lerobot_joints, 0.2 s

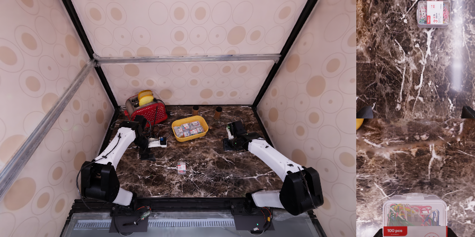R joints 17 77 55 -43 6 13, 301 -235 114, 42 1 -91, 2 -100 -1, 49. L joints -11 85 70 -72 24 79, 244 191 149, -1 -42 -91, -100 0 2, 89. Camera -140 57 880, 65 0 -76, 0 -100 -1
{"right_j1.pos": 16.5, "right_j2.pos": 77.0, "right_j3.pos": 54.6, "right_j4.pos": -43.3, "right_j5.pos": 6.4, "right_j6.pos": 13.5, "right_grip.pos": 52, "left_j1.pos": -10.9, "left_j2.pos": 84.5, "left_j3.pos": 69.7, "left_j4.pos": -71.7, "left_j5.pos": 24.3, "left_j6.pos": 79.1, "left_grip.pos": 95}

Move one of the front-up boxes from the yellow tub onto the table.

{"right_j1.pos": 13.7, "right_j2.pos": 74.9, "right_j3.pos": 40.2, "right_j4.pos": -30.3, "right_j5.pos": 6.5, "right_j6.pos": 12.2, "right_grip.pos": 5, "left_j1.pos": -10.9, "left_j2.pos": 84.5, "left_j3.pos": 69.7, "left_j4.pos": -71.7, "left_j5.pos": 24.3, "left_j6.pos": 79.1, "left_grip.pos": 96}
